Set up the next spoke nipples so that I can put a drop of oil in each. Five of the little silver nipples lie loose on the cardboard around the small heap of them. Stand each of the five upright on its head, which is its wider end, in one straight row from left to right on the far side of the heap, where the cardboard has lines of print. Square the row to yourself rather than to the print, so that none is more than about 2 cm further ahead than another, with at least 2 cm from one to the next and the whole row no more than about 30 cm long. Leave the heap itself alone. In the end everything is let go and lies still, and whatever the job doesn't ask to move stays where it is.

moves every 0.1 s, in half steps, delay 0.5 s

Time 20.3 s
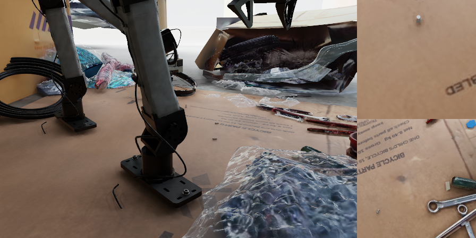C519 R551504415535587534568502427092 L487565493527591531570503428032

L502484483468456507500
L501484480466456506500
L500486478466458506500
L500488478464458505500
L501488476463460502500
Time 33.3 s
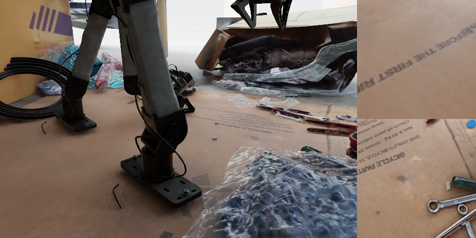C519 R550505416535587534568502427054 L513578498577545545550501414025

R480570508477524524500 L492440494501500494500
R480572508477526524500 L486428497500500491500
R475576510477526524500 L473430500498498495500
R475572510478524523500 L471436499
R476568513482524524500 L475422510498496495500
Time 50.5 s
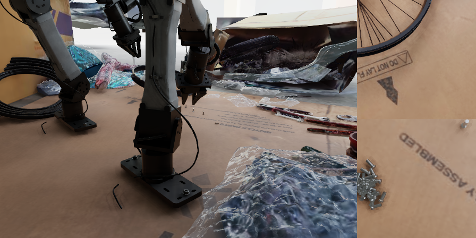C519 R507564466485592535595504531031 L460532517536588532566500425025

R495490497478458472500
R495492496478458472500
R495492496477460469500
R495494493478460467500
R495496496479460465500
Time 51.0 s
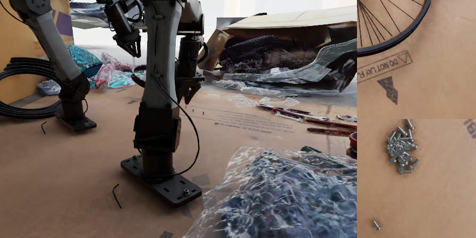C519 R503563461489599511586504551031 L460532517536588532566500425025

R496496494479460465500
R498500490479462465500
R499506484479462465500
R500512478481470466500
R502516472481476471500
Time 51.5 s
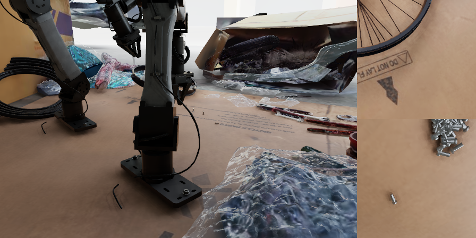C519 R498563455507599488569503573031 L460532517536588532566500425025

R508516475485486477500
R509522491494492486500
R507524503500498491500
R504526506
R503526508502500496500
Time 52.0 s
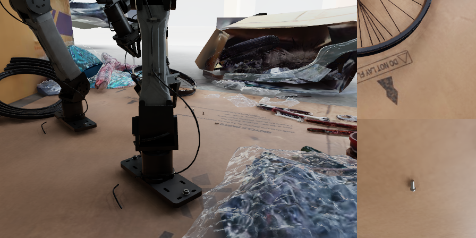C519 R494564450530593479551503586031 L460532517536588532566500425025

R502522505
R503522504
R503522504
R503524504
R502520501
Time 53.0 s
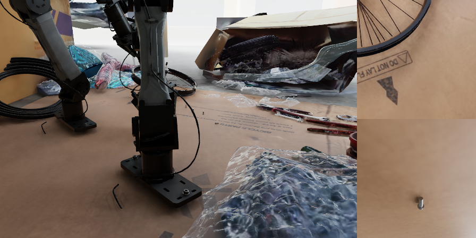C519 R495571449535591478549502587031 L460532517536588532566500425025

R503508504
R503508504
R503504504
hold
hold
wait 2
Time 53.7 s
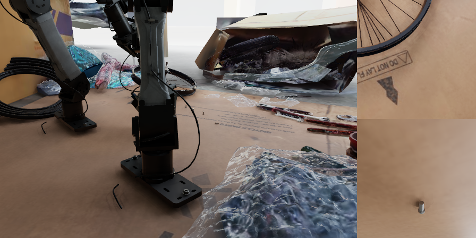C519 R495572449536591478549502587031 L460532517536588532566500425025

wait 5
R498498504
R500510504
R499518506502504501500
R499518502
R500518496
R500518496500504504500
R500520491497506505500
R501520485496506505500
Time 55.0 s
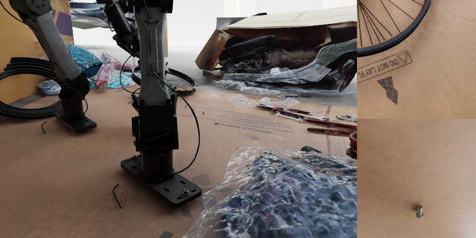C519 R495573449536591478549501587031 L460532517536588532566500425025

R499522484494504504500
R500522482495502502500
R500522482496500500500
R500520482
R502516483494500499500
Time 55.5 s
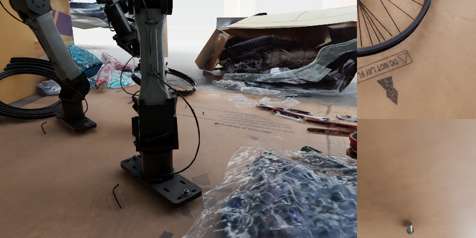C519 R495575451536591480550499587031 L460532517536588532566500425025

R503512484494500499500
R503510484
R503508486
R503506486
R503506486
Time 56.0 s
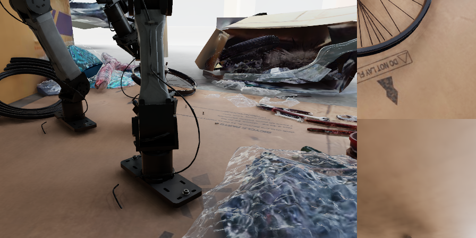C519 R495578451536591480550499587031 L460532517536588532566500425025

R503506486
R503506486
R503506486
R502506487
R502504492
R500502496
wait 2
R501500498500500500495
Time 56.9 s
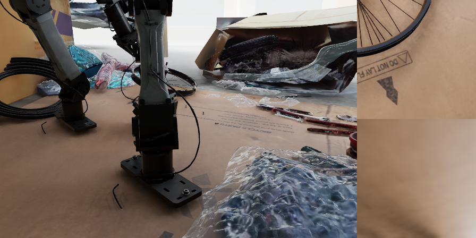C519 R495579450536591478550501587031 L460532517536588532566500425025

R501500498500500500495
R501500498500500500495
R501500498500500500495
R500500500500500500495
R500498500500500500495
R500498500500500500495
R500498500500500500495
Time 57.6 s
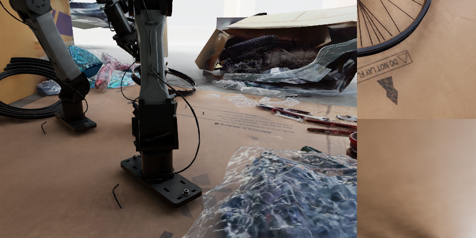C519 R495579449536590478550501587027 L460532517536588532566500425025

R499498502502500501495
R499498502502500501495
R500498500500500500495
R500498500500500500495
R500498500500500500495
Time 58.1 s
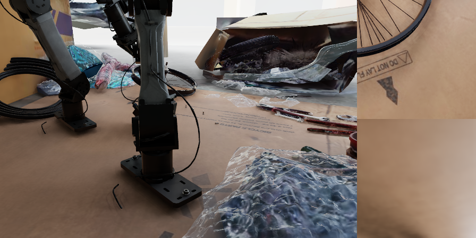C519 R495579449537590478550501587018 L460532517536588532566500425025

R499498502502500501495
R499498502502500501495
hold
hold
R501454516509502504500
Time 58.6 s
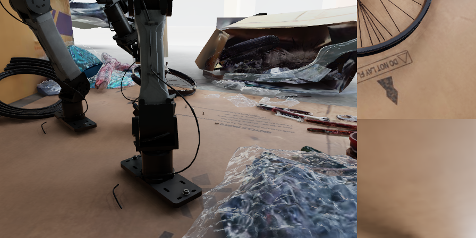C519 R495579449537590478550501587005 L460532517536588532566500425025

R502408532517504506509
R509406546525514517500
R513422560536526526500
R521450548533534534500
R517466542530536535500
R511476528529538536500
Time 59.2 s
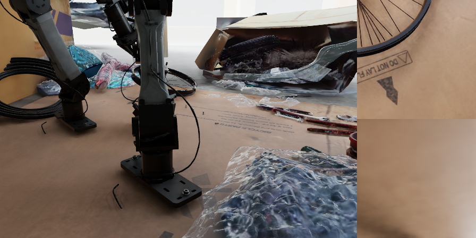C519 R495577448537590476550503587004 L460532517536588532566500425025

R509482513526542537500
R510480512527542535500
R507482512526540533500
R507478521532540531500
R507474523533540529500
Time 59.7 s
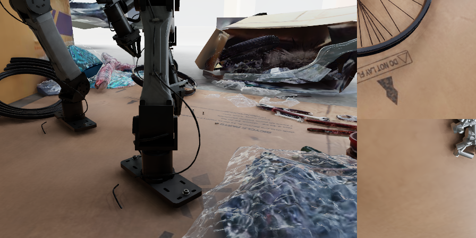C519 R501569455522596485564497576004 L460532517536588532566500425025

R509472522533540527500
R510474525533540527500
R511474523534540526500
R512474521535540524500
R512474521536540522500
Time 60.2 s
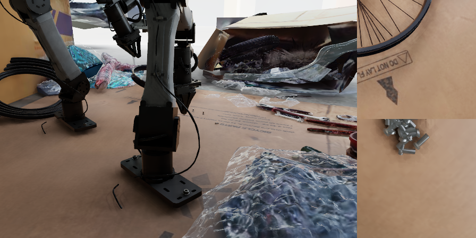C519 R506569458502600501584497554004 L460532517536588532566500425025

R512474521537540520500
R514474522535540519500
R515476520536540517500
R523476518536542513500
R529478514534544508500
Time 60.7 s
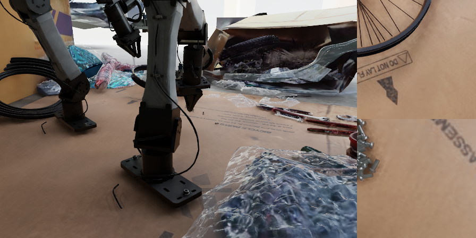C519 R510568463495597522594497533004 L460533517536588532566500425025

R525480517533544505500
R523480518533542505500
R521482517534542503500
R518482518534542503500
R518504513526542501500
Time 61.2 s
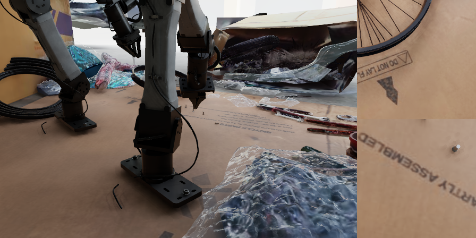C519 R514567468500587548600497506004 L460532517536588532566500425025

R520526510520542501500
R526526510521544497500
R530528508521546494500
R532518507522548491500
R536512509525548490500
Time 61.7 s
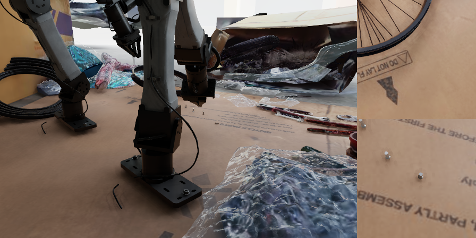C519 R518567473513575565598498483004 L460532517536588532566500425025

R537514507521546488500
R537516502520542487500
R537500520520536487500
R535488533520530490500
R529480532517520493500
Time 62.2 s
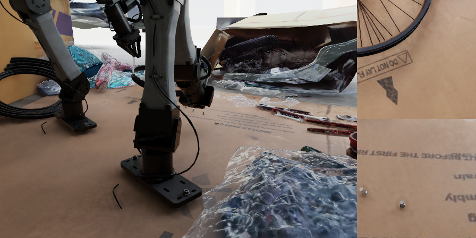C519 R522569478536557574590500456004 L460533517536588532566500425025

R523490527513512495500
R515508514507508499500
R513514511
R509512504502504501500
R505504503503504499500
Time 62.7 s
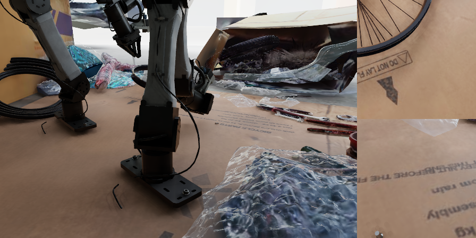C519 R528572482554545571580500440004 L460533517536588532566500425025

R504508500
R504514495498504499500
R502516492
R502512492
R501514494
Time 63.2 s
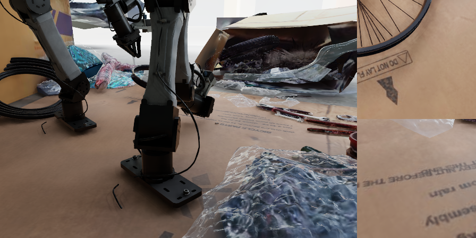C519 R528575482555544571579501438004 L460533517536588532566500425025

R501514494497502501500
R499516493
R500512496
R500510496
R501506498
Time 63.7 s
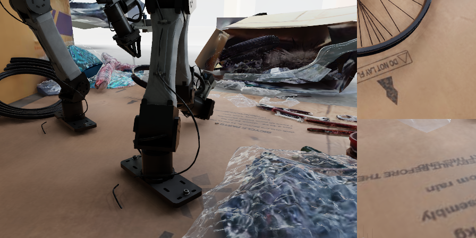C519 R529576481556545570578500438004 L460533517536588532566500425025

R501504498
hold
hold
hold
hold
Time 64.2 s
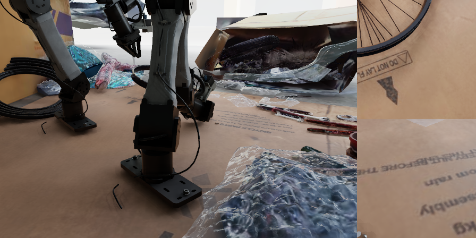C519 R529578480556546569578499438004 L460533517536588532566500425025

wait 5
R499500502
R499502502
hold
hold
hold
hold
R499502502500498500522
R499500502500498500522
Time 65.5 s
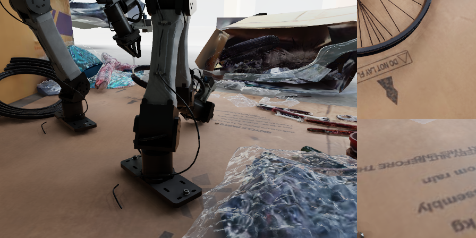C519 R529579480557546569577499437004 L460533517536588532566500425025

R497502501500498500512
hold
hold
hold
R494470495502498501500
R489438490504498500500
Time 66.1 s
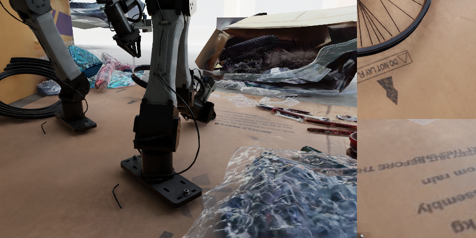C519 R529579480557545569577499437026 L460533517536588532566500425025

R488402497505502504500
R494370513510506507500
R506378516507514517500
R517396515503518526500
R520420505496522531500
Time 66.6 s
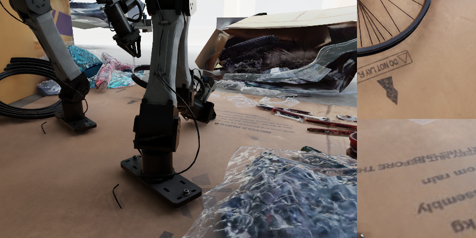C519 R528578478556548568578498437026 L460533517536588532566500425025

R516430503494524535500
R516450508494524535505
R513468511494524535505
R514476509491524536500
R511486505486524538500
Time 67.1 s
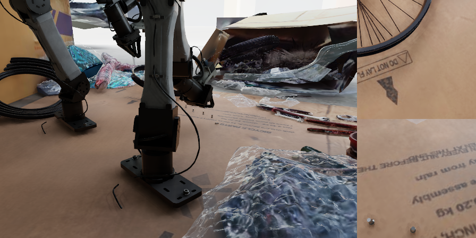C519 R526568475554562557575496434026 L460533517536588532566500425025

R511482505487524540500
R511476510489526541500
R511474510491526542500
R511476510492526543500
R510480507492526545500
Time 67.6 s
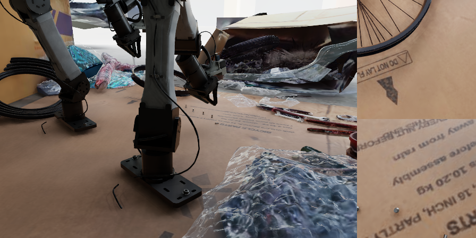C519 R528565471545582534565497424030 L460533517536588532566500425025

R507480508493526547500
R505482507493526547500
R505484509494526548500
R506486510495526547500
R507486508496526549500
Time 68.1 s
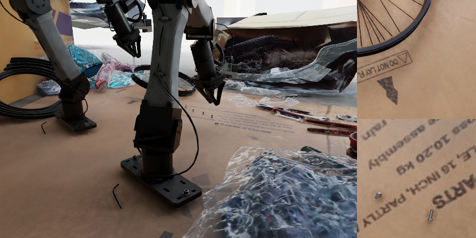C519 R529564468525596511552497415030 L460533517536588532566500425025

R505488507498522550500
R505488507501520549500
R505492509503516544500
R502494510504514538500
R498508508506508525500
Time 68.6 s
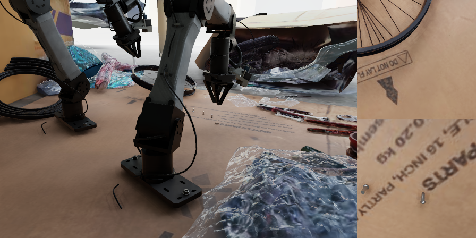C519 R531563466493600495536498407030 L460533517536588532566500425025

R497516507506504514500
R496518505505500507500
R495522497501500507500
R494520495
R494518495500500504500
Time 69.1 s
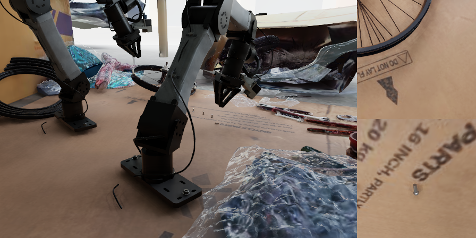C519 R532565464468594491525499403030 L460533517536588532566500425025

R494518495498498504500
R495516497
R496518498
R497516496
R495510496
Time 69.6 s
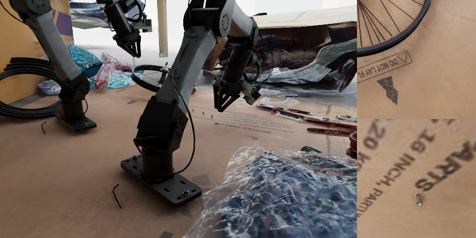C519 R531569465467594492524500403030 L460533517536588532566500425025

R496504498
R496502498
hold
hold
hold
